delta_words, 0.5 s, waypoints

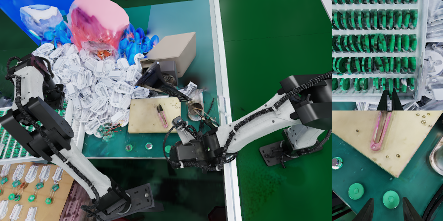R -46 715 239, -40 75 53, 83 5 55, 41. L -541 647 389, -29 96 -1, -6 0 100, 6. Camera 755, -14 88 46, 99 15 0

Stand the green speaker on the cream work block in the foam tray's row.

R open 1 L right 1 up 3 tipaway 0 close 5
